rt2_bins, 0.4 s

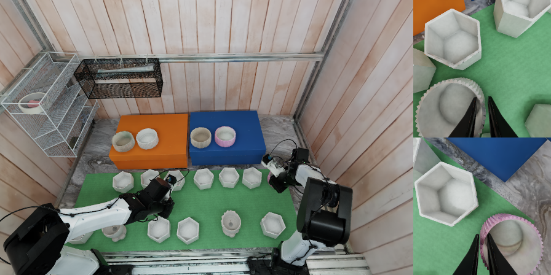R 327 -349 36, 37 26 -89, 60 -80 2, 16. L 247 91 35, 44 -27 -86, -51 -86 1, 17. Camera -120 -64 885, 64 -1 -77, -3 -100 -1

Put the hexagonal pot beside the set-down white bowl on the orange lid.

0 128 128 128 128 128 128 172 129 128 128 129 128 128 170
